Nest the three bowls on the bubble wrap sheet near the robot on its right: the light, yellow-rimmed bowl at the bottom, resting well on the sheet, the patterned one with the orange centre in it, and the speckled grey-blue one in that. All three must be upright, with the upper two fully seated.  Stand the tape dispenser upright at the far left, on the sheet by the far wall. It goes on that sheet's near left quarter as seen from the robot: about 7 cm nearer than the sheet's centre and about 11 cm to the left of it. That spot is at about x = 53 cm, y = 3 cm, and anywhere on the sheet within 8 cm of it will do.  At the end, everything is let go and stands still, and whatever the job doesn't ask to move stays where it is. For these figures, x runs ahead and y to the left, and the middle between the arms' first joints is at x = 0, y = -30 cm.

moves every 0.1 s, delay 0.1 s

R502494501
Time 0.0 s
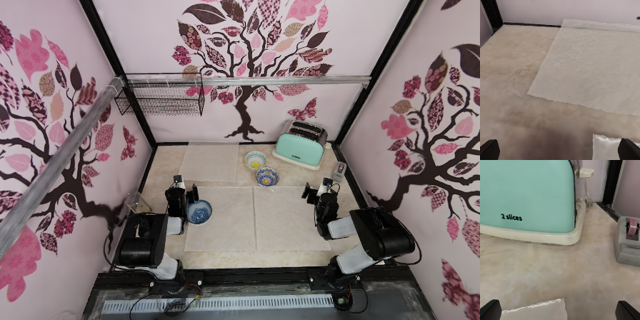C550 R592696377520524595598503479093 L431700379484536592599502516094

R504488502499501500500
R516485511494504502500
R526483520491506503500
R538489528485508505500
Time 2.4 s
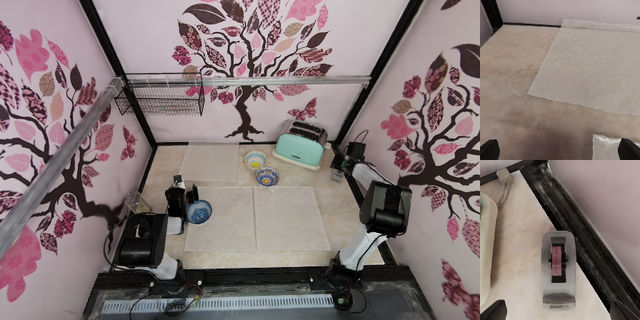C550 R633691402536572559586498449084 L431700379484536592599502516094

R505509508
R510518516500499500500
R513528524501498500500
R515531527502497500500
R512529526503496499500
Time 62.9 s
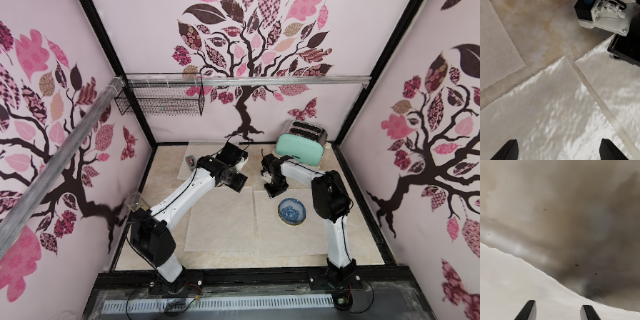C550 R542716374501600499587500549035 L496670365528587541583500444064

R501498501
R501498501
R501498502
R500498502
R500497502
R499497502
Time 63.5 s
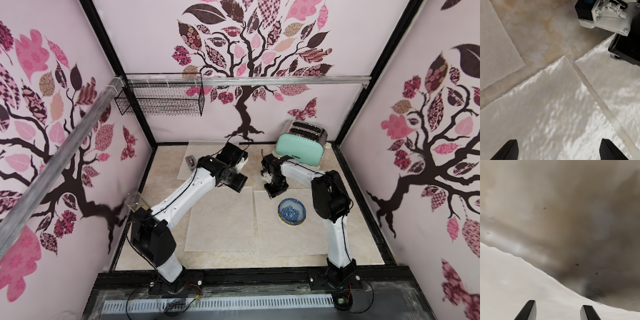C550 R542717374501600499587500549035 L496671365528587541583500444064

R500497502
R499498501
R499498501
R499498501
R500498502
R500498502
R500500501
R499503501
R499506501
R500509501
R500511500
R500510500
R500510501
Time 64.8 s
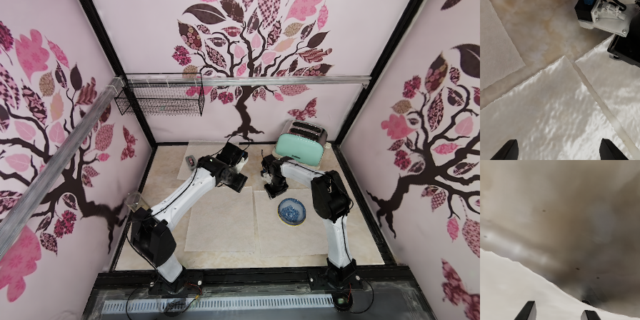C550 R542718374501600499587500549035 L496671365528587541583500444064

R500510501
R500511502
R500514504
R499516506
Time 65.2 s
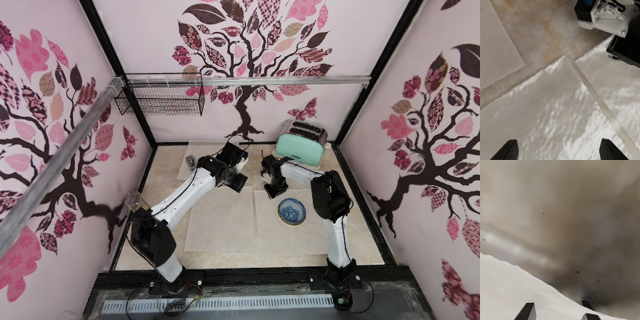C550 R542718374500600500587500549035 L496671365528587541583500444064

R499518509
R498520511
R498522514
R497523514
R497525517
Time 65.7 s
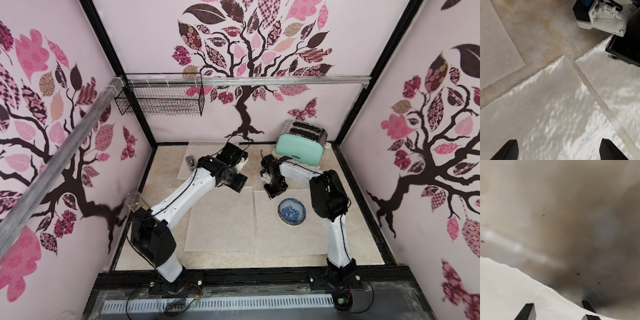C550 R542718374501600497587500549035 L496671365528587541583500444064

R497526520
R496527521
R496528523503501501500
R496528523504501501500
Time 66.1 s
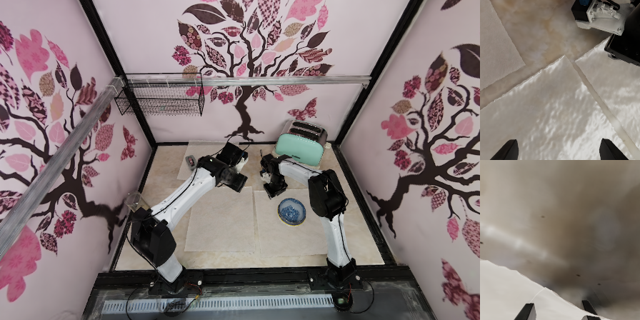C550 R542718374502600495587501549035 L496671365528587541583500444064

R496529523505501502500
R496530522505501502500
R496531522506500502500
R500500500500500500500
hold
R500500500
hold
hold
R500501502
R500501502
R500501502
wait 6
R499503503
R499505505
R499505508
R498505512
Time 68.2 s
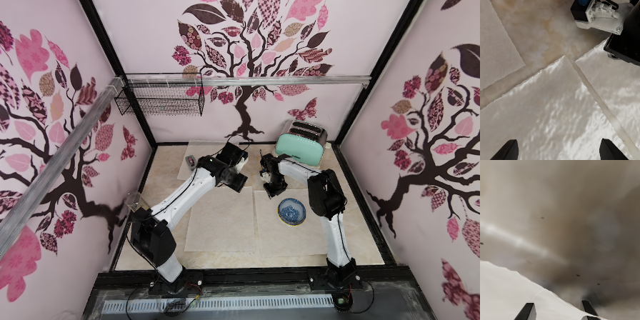C550 R542718375502600495587501549035 L496671365528587541583500444064

R498506512
R500507509
R502506502496500498500
R503506499495500498500
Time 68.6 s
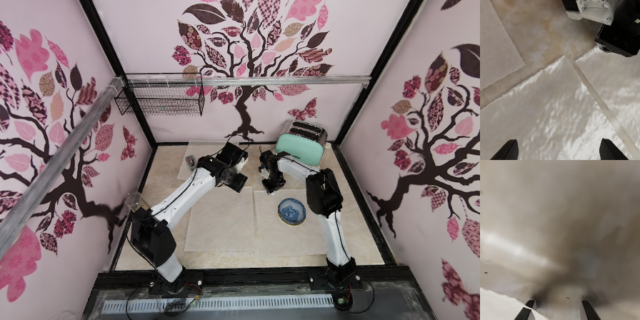C550 R540718381500600498587501549035 L496671365528587541583500444064

R503506499495500497500
R503506500495500498500
R502506500495500498500
R503506499495500497500
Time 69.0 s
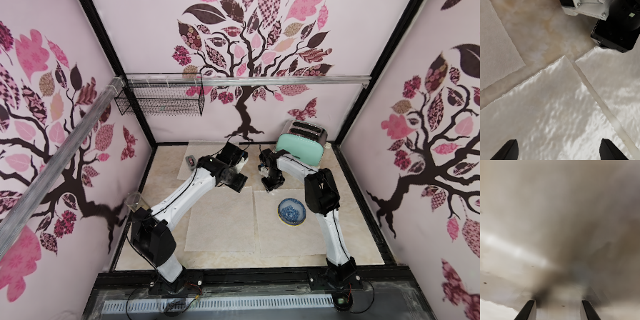C550 R540718383500600498587501549035 L496671365528587541583500444064

R503506498495500497500
R503507495495500497500
R504507493495500497500
R505507492495500497500
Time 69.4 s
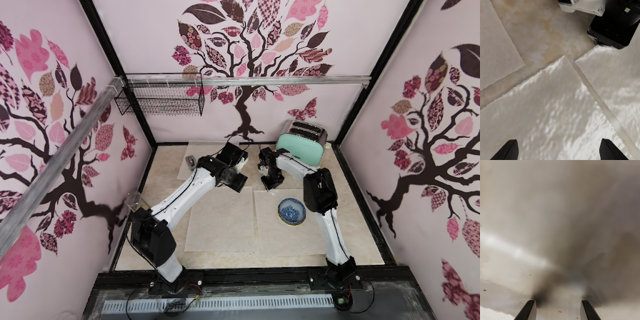C550 R540718385500600498587501549035 L496671365528587541583500444064

R504507493496500498500
R504506494496500498500
R504507494496500498500
R504506494496500498500
R503505495497500498500
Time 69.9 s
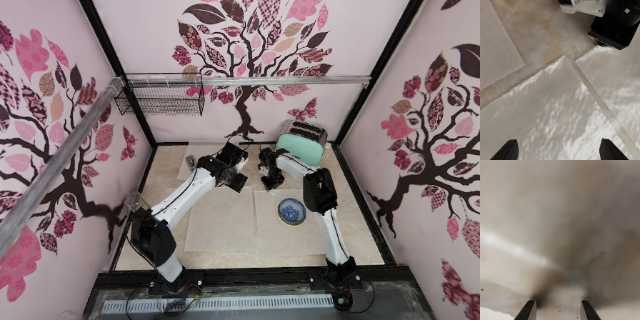C550 R540718385501600497587501549035 L496671365528587541583500444064

R503505495497500498500
R503504495497500498500
R503504495497500498500
R503504495
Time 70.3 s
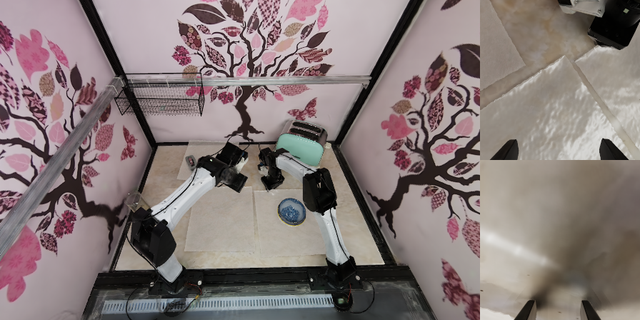C550 R540719385501600496587501549035 L496671365528587541583500444064

R503504495
R503504495
R502504495
R502504495
R502493495
R502482495
R502476492499500500500
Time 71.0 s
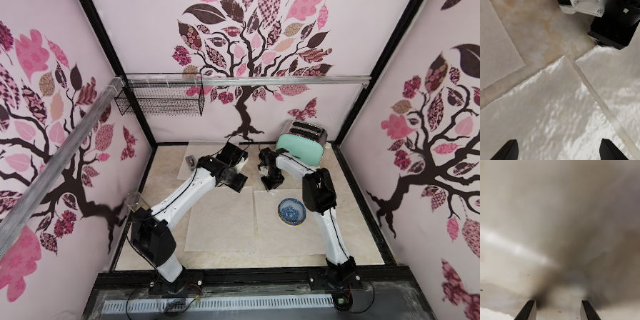C550 R540718384502600495587501549035 L496671365528587541583500444064

R500470492
R497472491508500504500
R495473487512500505500
R495474485514500507500
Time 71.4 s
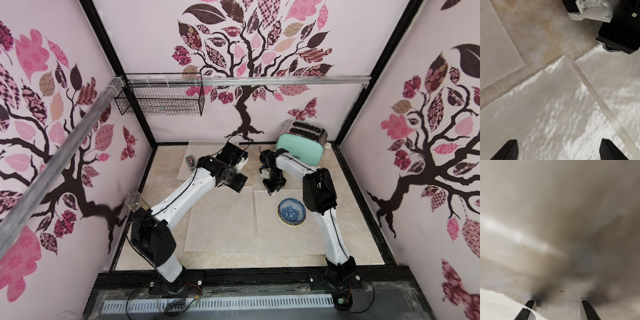C550 R543718377506599487587502549035 L496671365528587541583500444064

R489478492517500508500
R484485504518501509500
R482490512517501509500
R482494519516502509500
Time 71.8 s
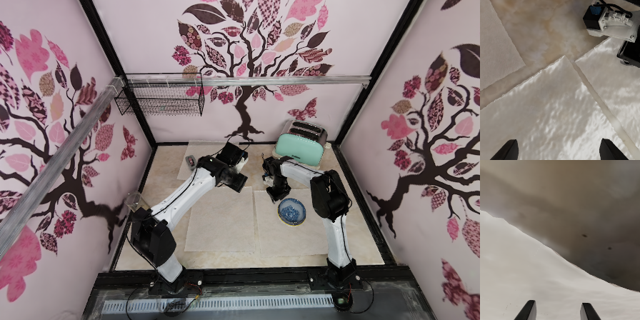C550 R546718367506599488587501550035 L496671365528587541583500444064

R483497521515502508500
R484501520514502507500
R484504519512501506500
R484507519512501506500
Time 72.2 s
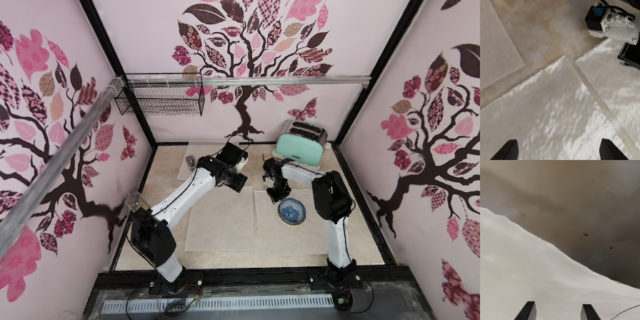C550 R546718367505600491587500550035 L496671365528587541583500444064

R485510519511501506500
R485511519511501506500
R485511519510501506500
R484511520510501506500
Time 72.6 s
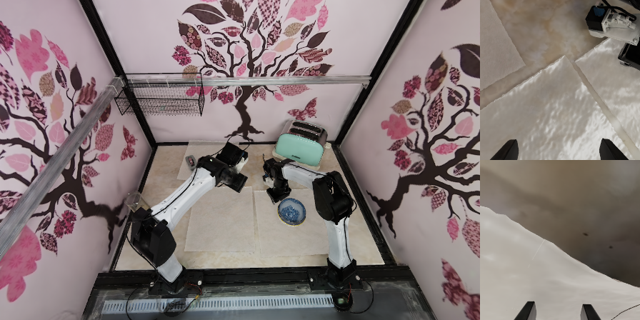C550 R546718367504600493587500550035 L496671365528587541583500444064

R484511522510501506500
R483511525510501506500
R483511529510501506500
R482511532510501506500
R481511535511501506500
R480511538512501507500
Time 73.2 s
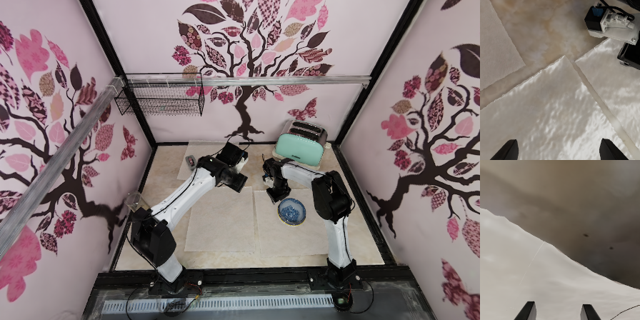C550 R546718367505599490587500550035 L496671365528587541583500444064

R479511541513501507500
R478511544514501508500
R478511548516501509500
R477511550517501509500
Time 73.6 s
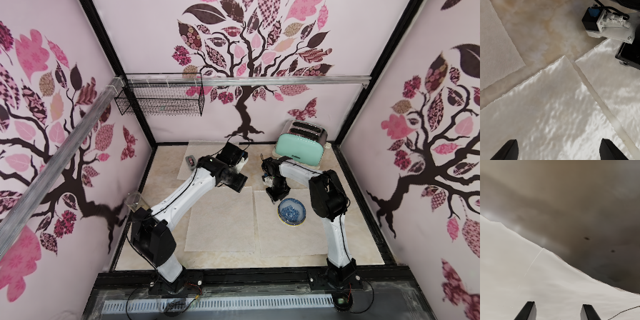C550 R546718367508599485587500550035 L496671365528587541583500444064

R477512553518501510500
R477512553519501510500
R477512553520501511500
R476512553521500511500
